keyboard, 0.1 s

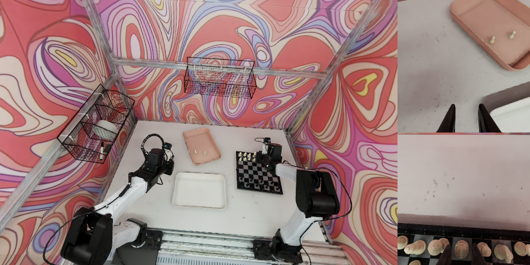R 394 816 538, 5 66 75, 100 0 -6, 20. L -134 748 440, 24 66 71, 95 0 -32, 22. Camera 882, 2 76 65, 100 -3 0

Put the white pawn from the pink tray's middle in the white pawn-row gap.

R> a10 r8 w2 k1 q1 x1
